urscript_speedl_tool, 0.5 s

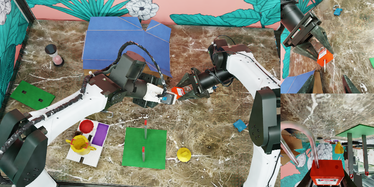R 119 760 349, -80 57 -18, 22 0 -97, 39. L 56 718 330, 74 65 16, -26 50 -83, 49. Camera 873, -2 91 42, 100 2 0

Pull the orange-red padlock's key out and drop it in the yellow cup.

speedl(in_tool([-0.002, 0.002, 0.000, -0.01, -0.01, 0.01]), a=5) # right
rq_move(188) # right
speedl(in_tool([0.001, -0.001, -0.001, 0.00, 0.00, 0.00]), a=5) # left
rq_move(123) # left
